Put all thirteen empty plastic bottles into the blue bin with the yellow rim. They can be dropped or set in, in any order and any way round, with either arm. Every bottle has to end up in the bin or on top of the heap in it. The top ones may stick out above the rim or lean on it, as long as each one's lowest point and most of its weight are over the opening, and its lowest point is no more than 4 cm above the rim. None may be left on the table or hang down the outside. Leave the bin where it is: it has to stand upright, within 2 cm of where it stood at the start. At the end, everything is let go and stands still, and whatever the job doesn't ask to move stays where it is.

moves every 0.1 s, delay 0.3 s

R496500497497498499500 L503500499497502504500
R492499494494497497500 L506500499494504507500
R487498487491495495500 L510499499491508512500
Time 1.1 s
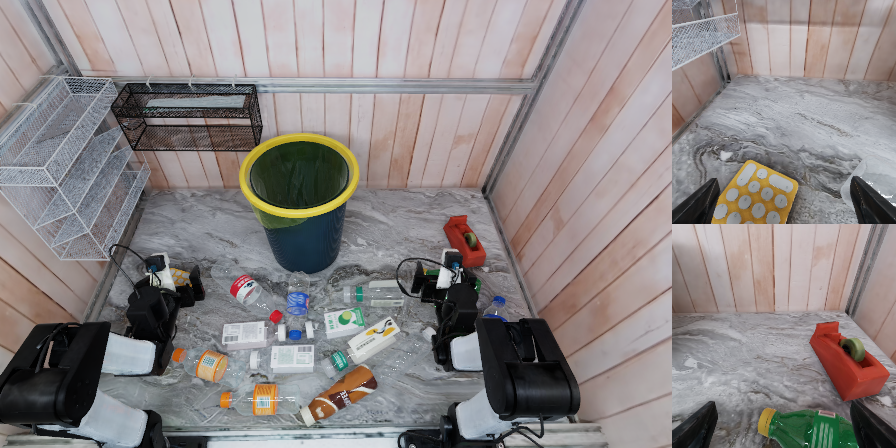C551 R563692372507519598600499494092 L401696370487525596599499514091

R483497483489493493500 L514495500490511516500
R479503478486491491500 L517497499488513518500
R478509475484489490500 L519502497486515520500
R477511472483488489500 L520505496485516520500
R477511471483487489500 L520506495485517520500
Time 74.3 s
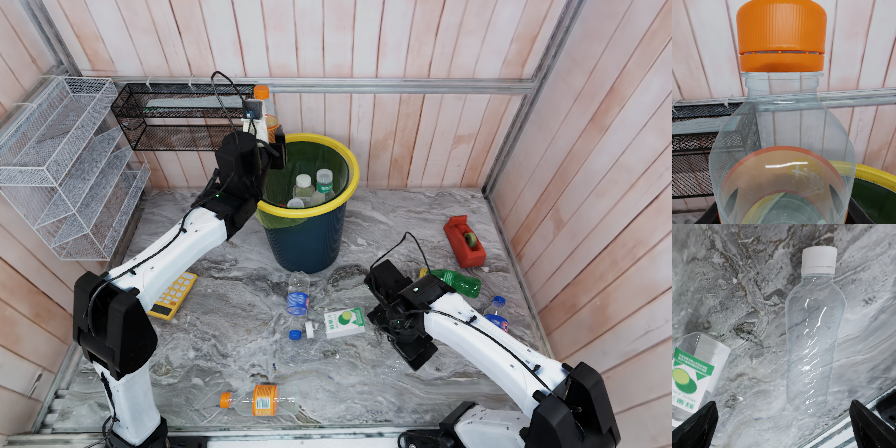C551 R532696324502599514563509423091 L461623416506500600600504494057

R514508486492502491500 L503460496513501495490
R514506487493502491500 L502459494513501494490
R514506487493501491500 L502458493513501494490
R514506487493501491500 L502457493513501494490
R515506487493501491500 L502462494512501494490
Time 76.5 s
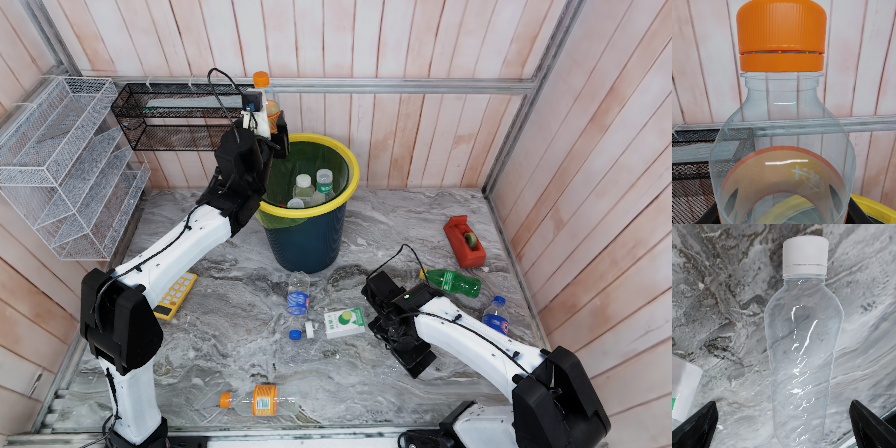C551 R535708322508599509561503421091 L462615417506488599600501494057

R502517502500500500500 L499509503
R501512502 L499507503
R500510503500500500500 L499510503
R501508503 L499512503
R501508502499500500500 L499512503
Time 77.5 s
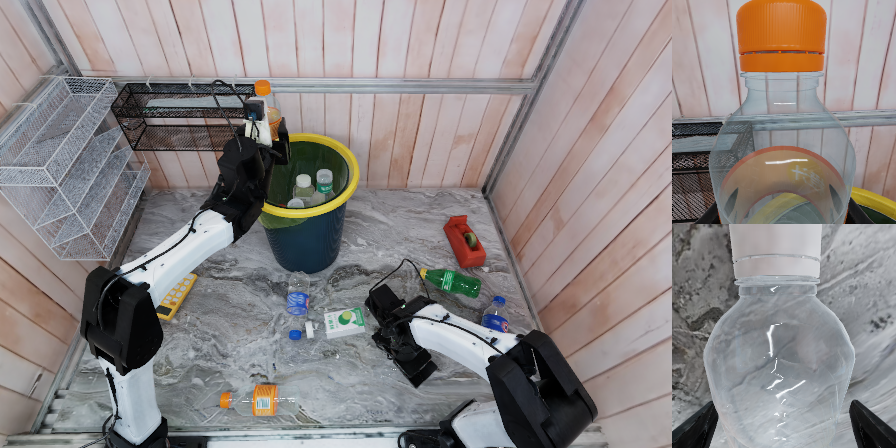C551 R538717321511599505561498421091 L463619417506487599600501494057

R499502503501500501460 L498507503499500500535
R499501502501500500460 L498506503499500500535
R499501501500500500460 L498505503499500500527
R499501501500500500474 L498505503
R499501501500500500475 L498505503
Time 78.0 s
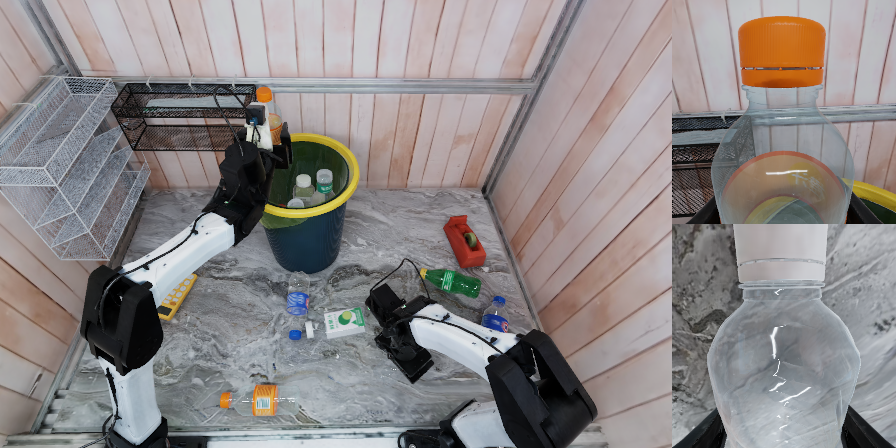C551 R538717321510599506561498421055 L463621417506488599600501494089

R499501501500500500476 L499505503
R499501501500500500476 L500505502
L500504502
L500504502
L500504502
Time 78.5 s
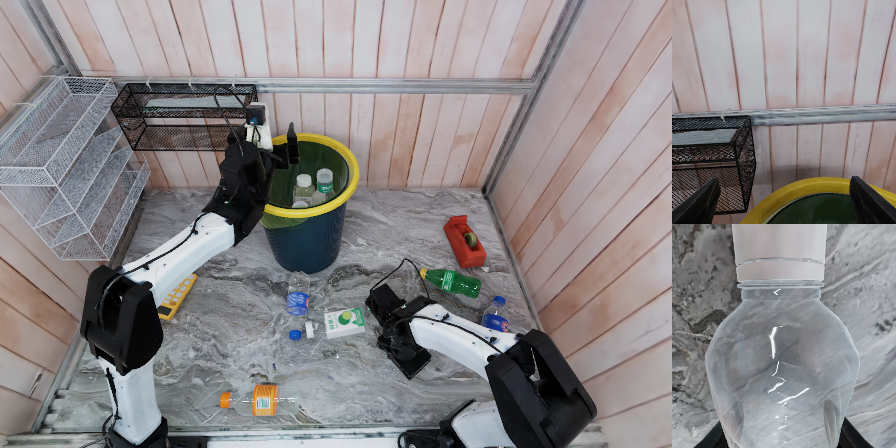C551 R538718321510599506561498421054 L463621417506488599600501494090

L500504502
L500504502
L500504502
L500504502
L500504502
L500504502
L500504501
L500504501
L500504501
L500504501
L500503501
L500502501
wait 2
R499490501 L500499492
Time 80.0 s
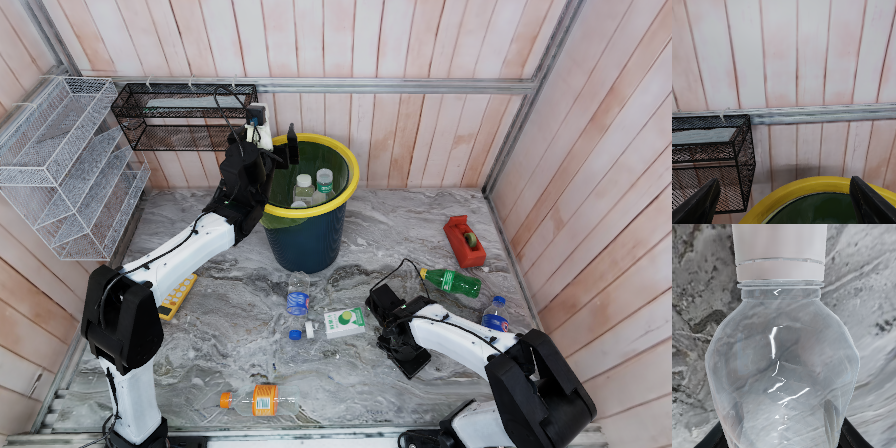C551 R538718321510599506561498421054 L463622418507488599600501493090

R499479500 L499498485
R498468502502498501490 L498495473
R497459504504497503490 L494480461503499498500
R497455504506494505490 L495463451505501498500
R498455503506492505490 L497454447505502499500
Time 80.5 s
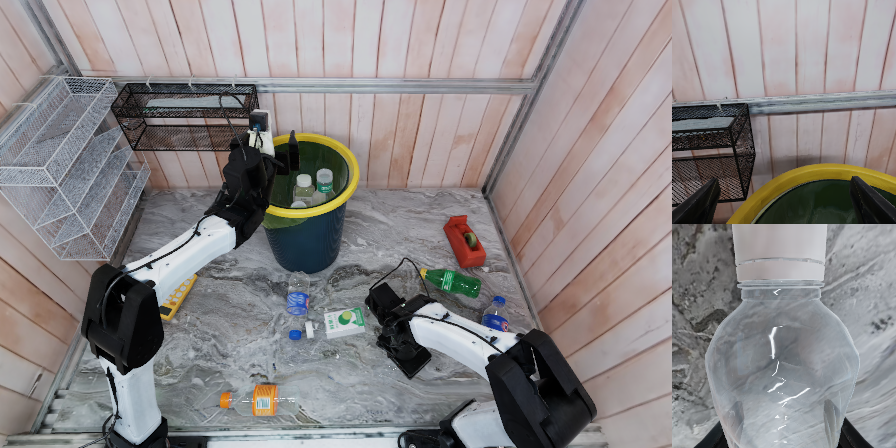C551 R538715322511599505561498421054 L463631417507495600600504493090

R497453504508490506490 L496460447501504502500
R496451505509489507490 L496475449496505506500
R495453505510489507490 L498488455493505509500
R495458505509489507490 L501496460492506510500
R495462505509489506490 L503500463491507511500
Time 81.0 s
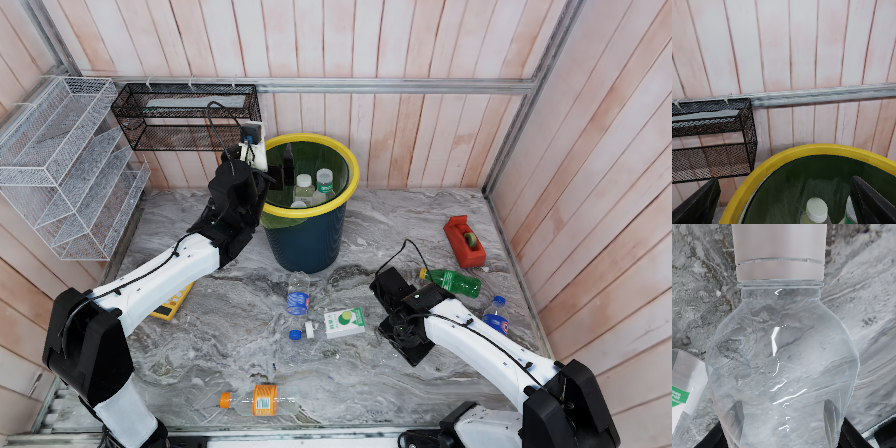C551 R536699325503598517568511427054 L461623401511496599599505489090

R494462506509490506490 L503502463490507511500
R492460507511490507490 L503500462491508511500
R491456509513489508490 L502501459491509512500
R491453510514488508490 L502503456490510513500
R491450512515488507490 L501506454489511513500
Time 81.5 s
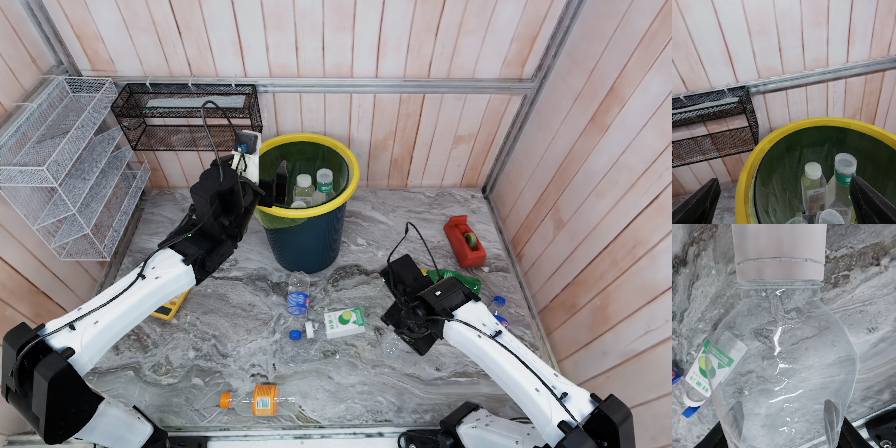C551 R535686328495596527575521437054 L461624389517509598597514482090

R490449513515487507490 L502508453488512513500
R489449513515487506490 L501510453488512513500
R489449513516487506490 L501512453488512514500
R488449513516488506490 L500512453489512513500
R489449514517488506490 L500511454490512513500
